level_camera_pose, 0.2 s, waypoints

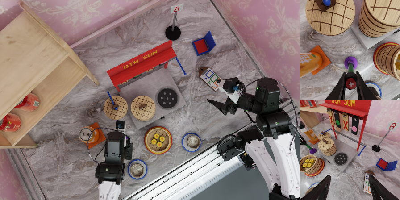R 235 900 194, -77 49 41, 46 -1 89, 77. L -115 1037 21, 2 90 43, 100 2 -8, 22. Camera 1144, 0 98 18, 100 0 0
R559725299423549541546499589077 L471759255502590543600502492022

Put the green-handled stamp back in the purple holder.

R559725299423549542547498588079 L471761255502590544600501492009
